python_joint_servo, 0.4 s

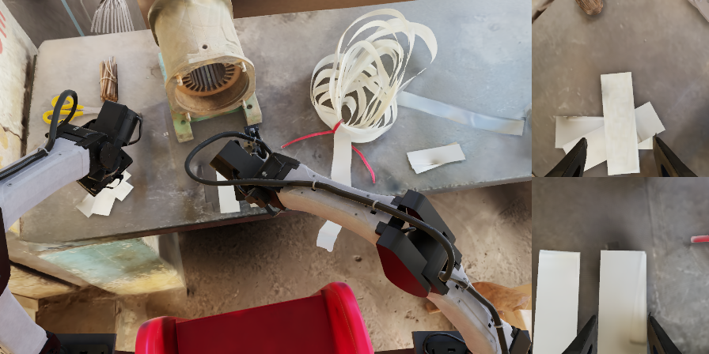R joints 55 143 118 -45 22 42, 374 23 27, 49 6 -87, 15 -99 2, 42. L joints -18 108 71 -44 -26 -67, 377 355 59, 29 38 -88, 79 -62 -1, 59. Camera -1 8 866, 41 -1 -91, -1 -100 0
right.servo_j([0.955, 2.491, 2.058, -0.781, 0.391, 0.735])
right.gripper.move(0.042)
left.servo_j([-0.315, 1.892, 1.245, -0.760, -0.456, -1.178])
left.gripper.move(0.059)

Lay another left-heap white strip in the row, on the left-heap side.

right.servo_j([0.954, 2.490, 2.073, -0.778, 0.393, 0.738])
right.gripper.move(0.035)
left.servo_j([-0.312, 1.907, 1.242, -0.757, -0.460, -1.177])
left.gripper.move(0.060)
